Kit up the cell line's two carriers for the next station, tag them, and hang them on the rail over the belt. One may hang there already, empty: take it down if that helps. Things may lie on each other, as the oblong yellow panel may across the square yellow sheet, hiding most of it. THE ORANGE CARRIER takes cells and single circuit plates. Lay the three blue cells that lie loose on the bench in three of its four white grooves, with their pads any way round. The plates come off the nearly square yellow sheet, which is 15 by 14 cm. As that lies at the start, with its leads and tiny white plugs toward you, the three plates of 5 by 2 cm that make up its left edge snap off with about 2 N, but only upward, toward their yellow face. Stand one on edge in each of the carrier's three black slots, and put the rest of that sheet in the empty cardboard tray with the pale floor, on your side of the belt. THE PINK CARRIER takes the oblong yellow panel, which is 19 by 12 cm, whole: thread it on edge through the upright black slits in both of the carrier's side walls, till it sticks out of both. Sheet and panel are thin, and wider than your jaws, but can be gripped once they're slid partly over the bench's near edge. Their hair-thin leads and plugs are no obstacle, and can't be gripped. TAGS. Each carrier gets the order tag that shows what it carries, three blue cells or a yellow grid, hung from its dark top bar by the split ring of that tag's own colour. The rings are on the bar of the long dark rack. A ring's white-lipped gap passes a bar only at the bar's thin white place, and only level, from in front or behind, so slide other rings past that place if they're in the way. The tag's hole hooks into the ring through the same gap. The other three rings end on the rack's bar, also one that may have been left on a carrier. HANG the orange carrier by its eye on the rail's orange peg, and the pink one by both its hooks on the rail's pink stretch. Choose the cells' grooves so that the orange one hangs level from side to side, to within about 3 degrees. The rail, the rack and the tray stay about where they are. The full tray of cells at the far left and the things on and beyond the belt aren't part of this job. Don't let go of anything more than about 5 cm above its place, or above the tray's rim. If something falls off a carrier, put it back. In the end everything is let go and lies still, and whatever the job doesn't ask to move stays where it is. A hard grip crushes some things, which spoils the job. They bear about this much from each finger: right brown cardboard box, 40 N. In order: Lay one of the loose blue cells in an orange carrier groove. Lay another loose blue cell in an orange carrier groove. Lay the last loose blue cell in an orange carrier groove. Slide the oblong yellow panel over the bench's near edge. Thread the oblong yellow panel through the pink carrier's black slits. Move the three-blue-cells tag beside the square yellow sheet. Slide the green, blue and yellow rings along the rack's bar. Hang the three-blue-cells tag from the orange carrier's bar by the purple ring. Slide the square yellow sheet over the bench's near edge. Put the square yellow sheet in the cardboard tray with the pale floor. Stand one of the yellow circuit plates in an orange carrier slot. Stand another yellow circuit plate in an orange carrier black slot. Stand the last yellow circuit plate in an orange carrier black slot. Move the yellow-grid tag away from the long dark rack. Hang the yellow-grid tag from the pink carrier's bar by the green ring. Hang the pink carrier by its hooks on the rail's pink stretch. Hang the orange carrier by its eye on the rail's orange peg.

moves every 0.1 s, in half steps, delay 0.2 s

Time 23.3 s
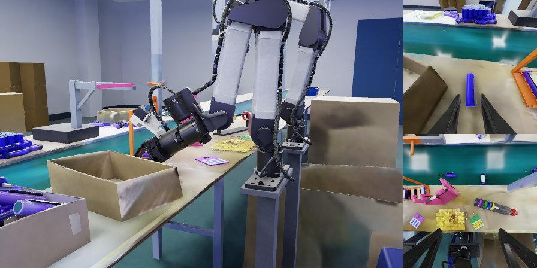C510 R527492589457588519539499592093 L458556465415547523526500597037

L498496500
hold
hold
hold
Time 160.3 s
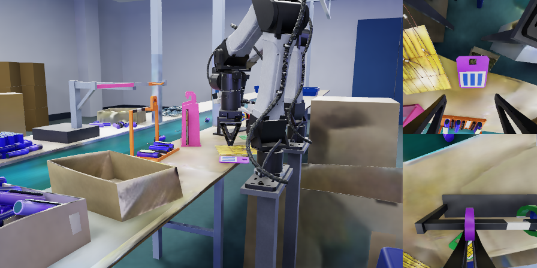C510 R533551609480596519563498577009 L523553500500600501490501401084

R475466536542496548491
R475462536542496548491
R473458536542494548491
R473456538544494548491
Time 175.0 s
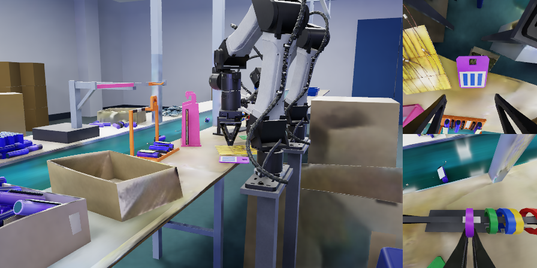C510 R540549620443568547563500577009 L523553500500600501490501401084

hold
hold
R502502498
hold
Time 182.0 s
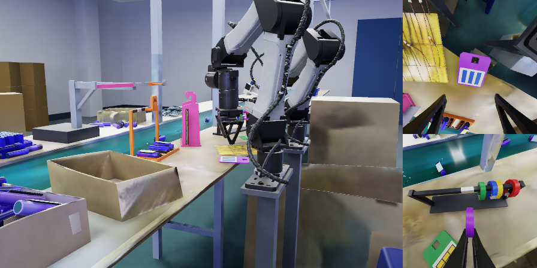C510 R553545607447565554570499571010 L521550498503600506522505403084

R503528371483496485491 L476438504527398486500
R504524387487500487491 L474438504527398486500
R510528411487504487491 L472438506527396488500
R514522431491510489491 L470438507527396488500
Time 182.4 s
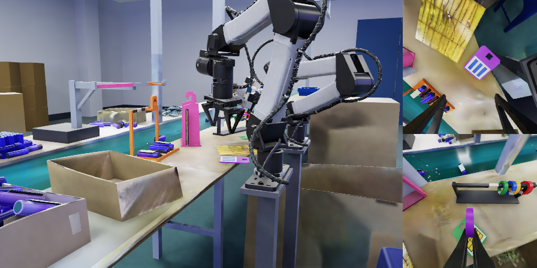C510 R547541587439563548561498579010 L517541498500598519567514427084

R518516452493516493491 L468436507529396487500
R517506462498518496491 L464436505529394489500
R517500470498522500491 L462434505531394491500
R514496473500522502491 L460434503531392491500
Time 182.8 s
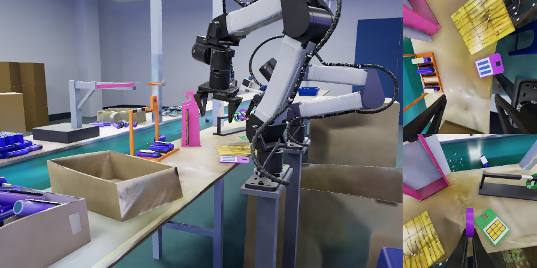C510 R544542572435566538551501586010 L512533498492596528594516471084

R512498473498520502491 L458434498530390493500
R510502471498520502491 L455434496530390495500
R506504457496516504491 L455434494530390495500
R501502442495512506491 L455434492530390495500
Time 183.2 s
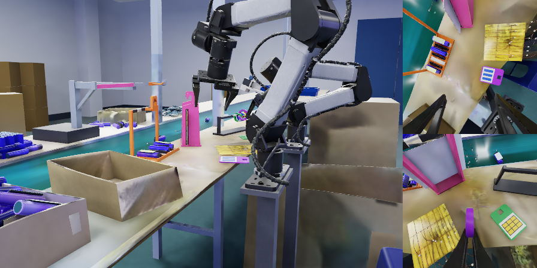C510 R543542560433568530546506589010 L508525498481593532597512523084

R501506422497504506491 L467442495527394490500
R502510405497500506491 L478450498525398484500
R509518391501492506491 L501494510511412469500
R512522383503488508491 L518534519502422456500
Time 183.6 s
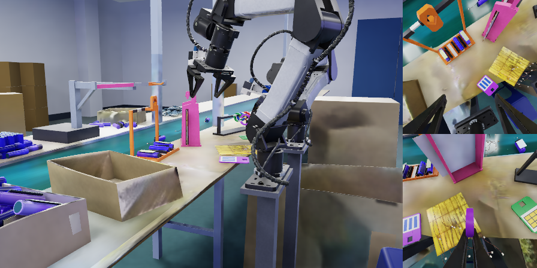C510 R544545542433572520536507593010 L504517498471591530574501568084

R513524378503486510491 L536580523489434443500
R513524378503486510491 L546604524484440435500
R514524380505484512491 L554622521480446429495
R514524380505482512491 L562632517475450426495
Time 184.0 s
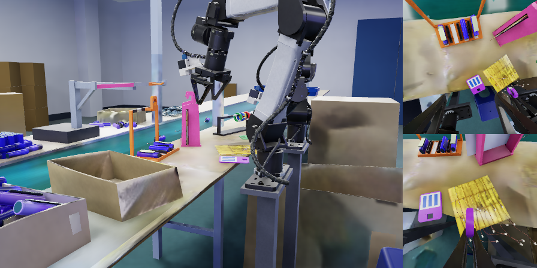C510 R548551520434574514524503597010 L507526501488598517546490588084

R511526393505482512491 L555626513476456434490
R506526405505484512491 L545618512477460442490
R497528438505488512491 L529596510484468459490
R491532463507492511491 L517580509490476473490
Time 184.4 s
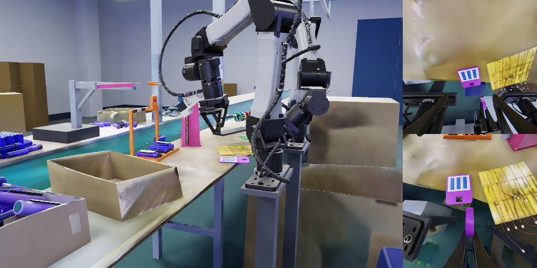C510 R552557499433574506514505599010 L516548502524597500522495597072

R485536493511494511491 L509560507497484486490
R481540508513494511491 L506550503497490492490
R480538526519496510491 L502540502498494496490
R480542544525498510491 L500534500498496498490
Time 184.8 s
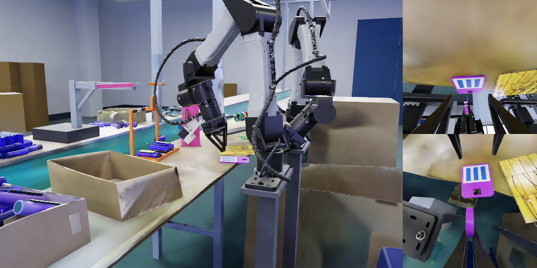C510 R552562491432574501511509599010 L519560502536593497513498599058

R482532548525500510491 L502528498498496498490
R484518546523500510491 L505524494496498498490
R487508539521498510491 L505518492496498498490
R489506539521498510491 L503514494496498498493
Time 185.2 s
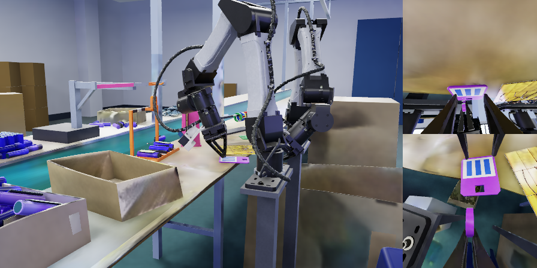C510 R551567491432573502512508599010 L519563502537593497512499599043

R488506541523498510491 L501510494
R488506543523498510491 L501508494
R489504539521498508491 L503508494
R492500529517500507491 L503508494
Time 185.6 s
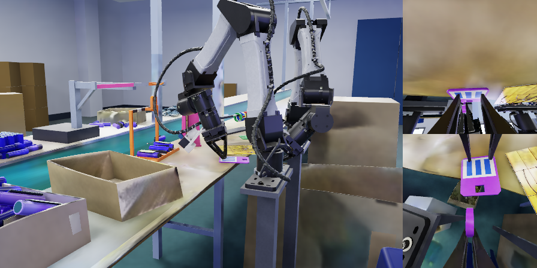C510 R550567493431573504511506599010 L519564502537593497512499599037

R495498514510500505491 L503506494
R497498506 L502504496
L502504496
R500498496 L502504496
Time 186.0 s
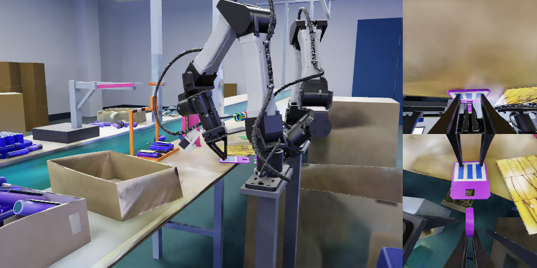C510 R549568497429570509511498599010 L519565501537593496511499599037

R502498496 L502504496
R501498494 L502502496
R501498494 L502502498
R501498494 L500502498
R501498494
R502500496
hold
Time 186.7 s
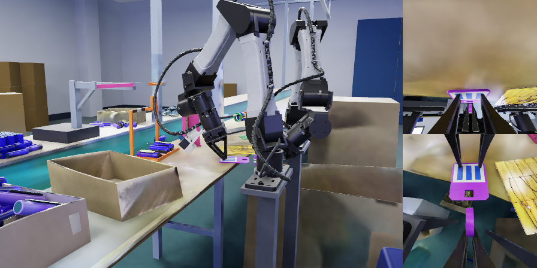C510 R549567496429570509510498599010 L519565501537593496511500599036

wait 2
R498500498
R494500499498504498491
R490500497
R488502497498506498491
R488504499498506498491
R490504499
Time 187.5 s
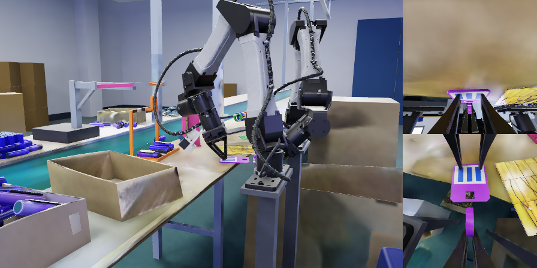C510 R548567496429570510513499599010 L519565501537593496511500599036

R490506499500504498491
R492504497500504498491
R492504495500504498491
R492504497500504498491
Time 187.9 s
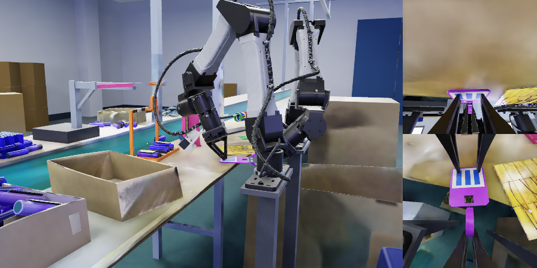C510 R546567496429570511515499599010 L519565501537593496511500599036

R492506501500504498491
R492506503500504498491
R494506503
R496506500
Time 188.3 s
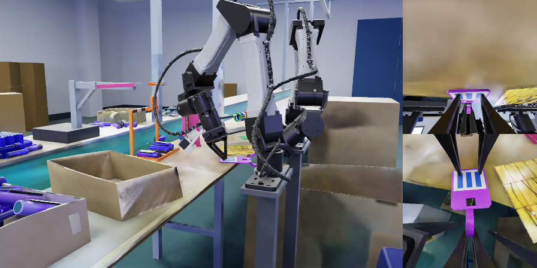C510 R545567496429570512517500599010 L519565501537593496511500599036

R498506500
R498506498
R500506498
R500506498
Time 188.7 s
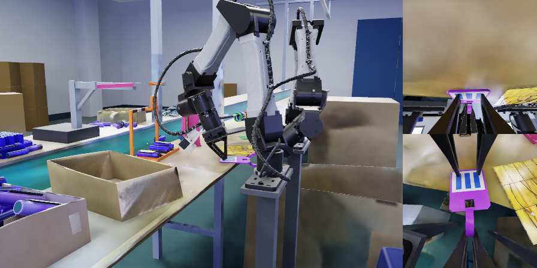C510 R545567496429570513518500598010 L519565501538593496511500599036

R500504498
hold
hold
hold
hold
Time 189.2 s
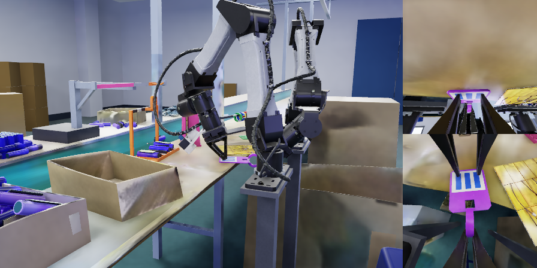C510 R544567496429570513518500598010 L519565501538593496511500599036

R498502500500502500491
R492500501
R488500501500506500491
R488500501500506500491
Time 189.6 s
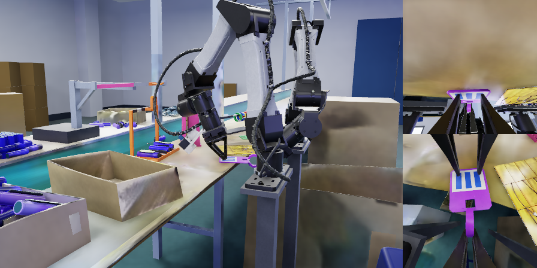C510 R544567496430570513518500598010 L519565501538593496511500599036

R488500499500506500491
R490500501
R492500503
R498500504
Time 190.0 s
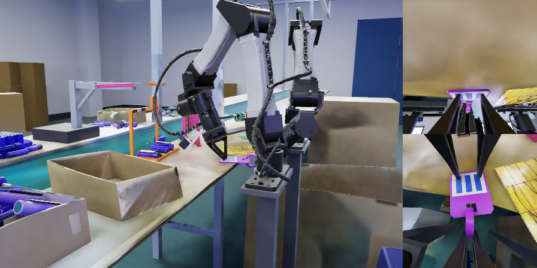C510 R542567495430570515522501598010 L519565501538593496511500599036

R500500502
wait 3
R500496502498502500491 L505482488498504498500
R500490502496502500491 L510460479495510494500
R501484506 L502448454496518496500
R503478510498500500491 L489436439498524498500
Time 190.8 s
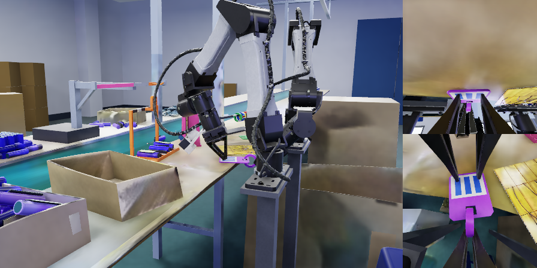C510 R542568496430570515522500598010 L520564500539592495511501599036

R499470512502500500491 L456432415505522506500
R495464512 L435434395509520509500
R491462513508500499491 L423456374509514511500
R487458507508498499491 L424474364505512512500
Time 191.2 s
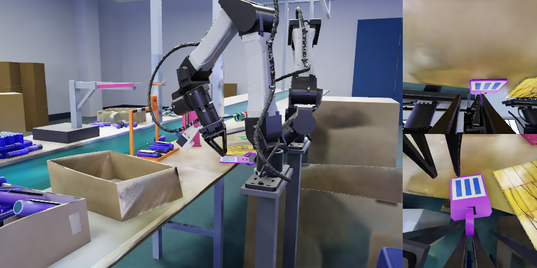C510 R541565496431570515522500598010 L515558488539592493514501599036

R484452505508496499491 L444496370503510506500
R483448508508496497491 L458508383500508502500
R476438506 L472508414500508500500
R472430504 L477508440500506500500
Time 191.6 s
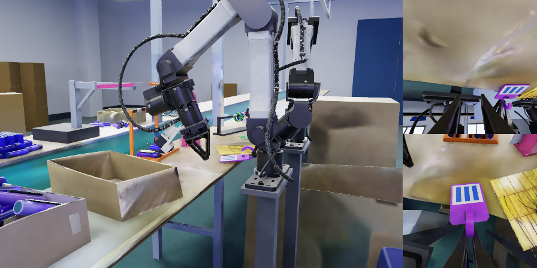C510 R539560497431570518521497598010 L504558467538593497508500600036

R470426505500498500491 L483502469502510502500
R468426507 L487496487503510506500
R469430509 L488492497503508506500
R469432509500500500491 L488492499503506506500
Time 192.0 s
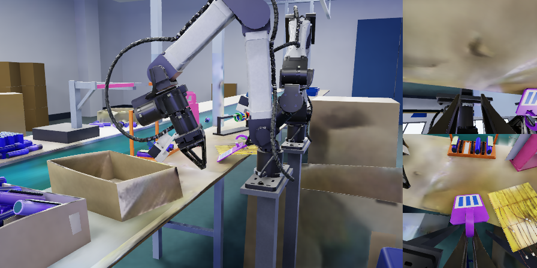C510 R534550497431571518522497598010 L503560460540591497508500600036

R474434504496500502491 L490490499501506506500
R478436498492500503491 L490490499501504506500
R488452497494500503491 L490490499501504506500
R494468499 L490490501501502506500
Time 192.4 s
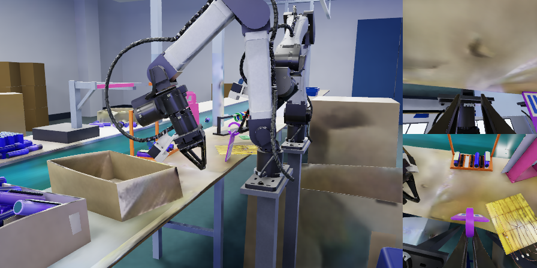C510 R529542497431570518523498597010 L503560460540592496510500600036

R498482500 L490492501501502506500
R500486502 L490492501
R500484500 L492494503
R498484500 L496496502
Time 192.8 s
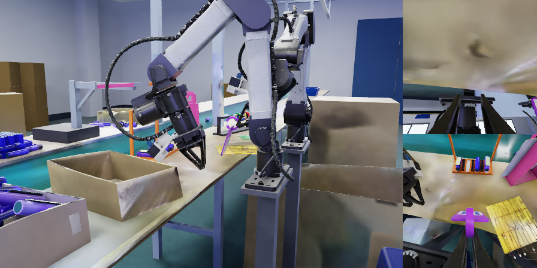C510 R528540497431570517523498597010 L502559459538592496511500599036

R498484498494500503491
R498486498494500503491
R498492498
hold
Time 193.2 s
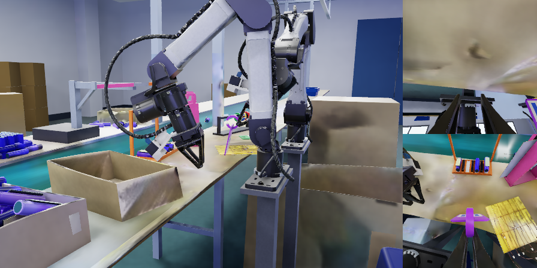C510 R528538497431570516523500597010 L501559460537593496511500599036

hold
hold
hold
hold
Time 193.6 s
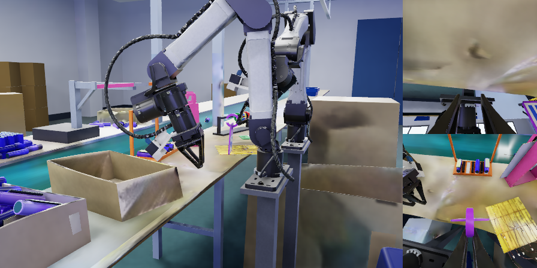C510 R528538497431570516523500597010 L501559460537593496511500599036

hold
hold
hold
hold
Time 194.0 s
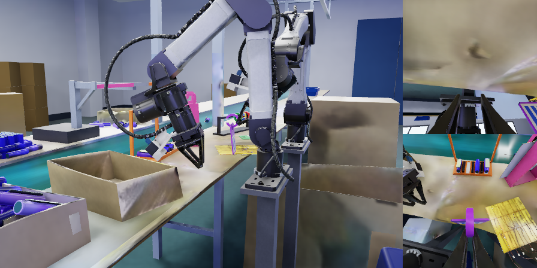C510 R528538497431570516523500597010 L501559459537593496511500599036

hold
hold
hold
hold
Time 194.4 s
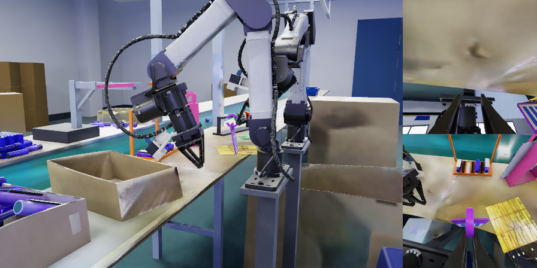C510 R528538497431570516523500597010 L501559459538593496511500599036

hold
hold
hold
hold
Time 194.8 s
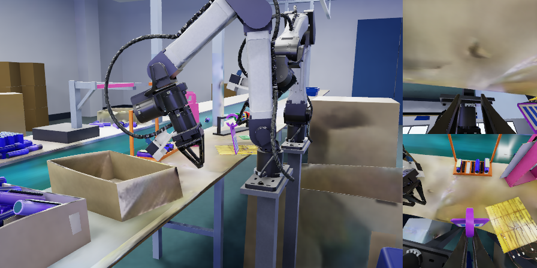C510 R528538497431570516523500597010 L501559459538593496511500599036

hold
hold
hold
hold
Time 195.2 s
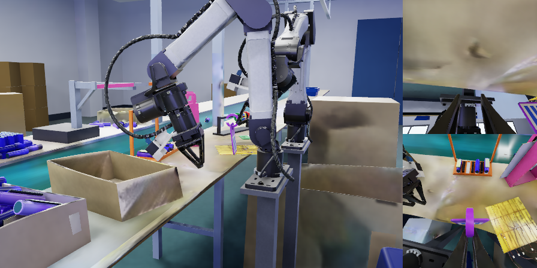C510 R528538497431570516523500597010 L501559459538593496511500599036

hold
hold
hold
hold
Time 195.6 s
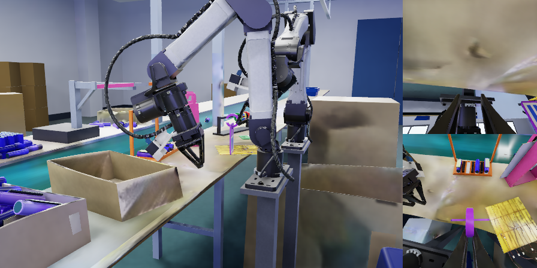C510 R528538497431570516523500597010 L501559459538593496511500599036

hold
hold
hold
hold
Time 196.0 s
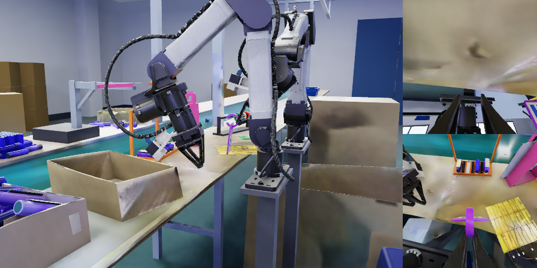C510 R528538497431570516523500597010 L501559459538593496511500599036

hold
hold
hold
hold
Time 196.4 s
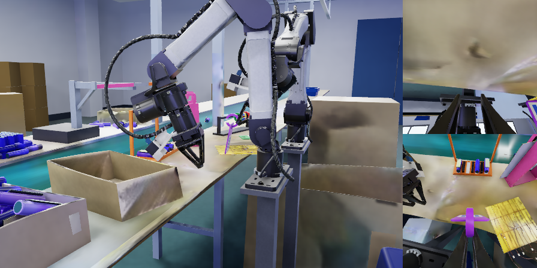C510 R528538497431570516523500597010 L501559459538593496511500599036

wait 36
L472492521518496517500
L442484543533492535500
L405456557547494560500
L377434559553494578500
R499500494502496500491 L362414556554498590500
R499500488502492500491 L356404555554502594500
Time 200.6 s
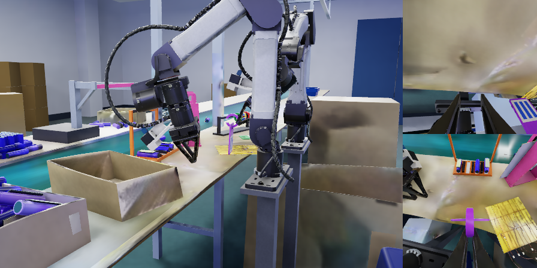C510 R528538497431570516523500597010 L490551466511598516508484598036

R469494487502492500491 L370406548550508592500
R441490487502496500491 L381410543546510590500
R405482488502502500491 L406424532537512579500
R386470480500504502491 L430436526530514570500
